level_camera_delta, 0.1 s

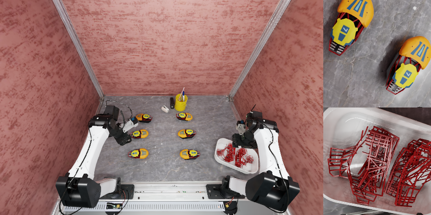R 438 713 309, 8 99 6, 99 -8 -11, 58. L -190 701 353, 27 94 20, 64 -1 -77, 59. Camera 888, 1 77 63, 100 -1 0

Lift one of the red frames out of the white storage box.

R505510506501513492501 L500500500500500500499
